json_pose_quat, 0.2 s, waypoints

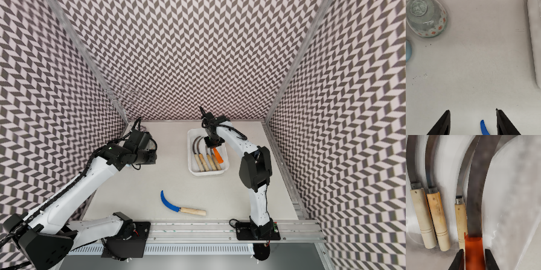R 405 -111 137, 17 2 -99, 35 -94 4, 19. L 290 212 213, 48 0 -88, 0 -100 0, 46. Camera -42 -58 798, 63 1 -78, 0 -100 -1
{"right": {"position": [0.405, -0.111, 0.137], "rotation": [0.005, 0.980, 0.180, 0.084], "gripper": 0.019}, "left": {"position": [0.290, 0.212, 0.213], "rotation": [0.001, 0.968, 0.002, 0.250], "gripper": 0.046}}

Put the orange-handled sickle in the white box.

{"right": {"position": [0.406, -0.103, 0.143], "rotation": [-0.011, 0.979, 0.183, 0.093], "gripper": 0.000}, "left": {"position": [0.286, 0.213, 0.203], "rotation": [-0.003, 0.973, -0.003, 0.229]}}
